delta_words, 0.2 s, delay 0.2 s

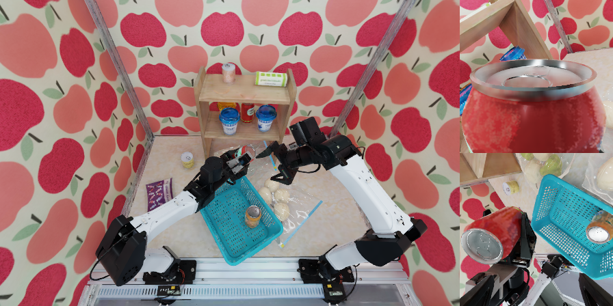R 127 544 384, -64 73 24, 55 66 -51, 93. L 46 592 466, 63 14 76, 59 54 -59, 66. Camera 878, 0 77 64, 100 0 0

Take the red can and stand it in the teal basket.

R left 6 up 23 away 4 tipaway 4 ccw 1 tipleft 4 open 1 L right 2 down 7 near 38 tipaway 15 cw 3 tipleft 7 close 16
